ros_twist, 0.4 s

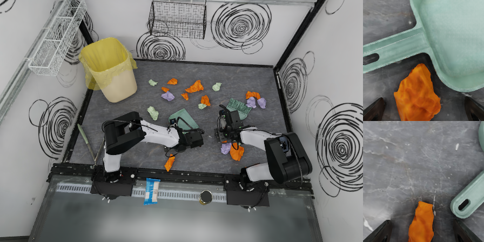R 255 -211 14, 43 15 -89, 33 -94 1, 72. L 194 29 15, 48 13 -87, 29 -96 3, 93. Camera -198 -13 945, 48 2 -88, 6 -100 1

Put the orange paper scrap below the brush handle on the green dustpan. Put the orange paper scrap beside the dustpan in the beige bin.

right_twist: {linear: {x: 0.001, y: -0.001, z: 0.002}, angular: {x: 0.00, y: 0.00, z: -0.01}}
right_gripper: {position: 0.071}
left_twist: {linear: {x: 0.000, y: -0.001, z: 0.000}, angular: {x: 0.00, y: 0.00, z: 0.00}}
left_gripper: {position: 0.093}
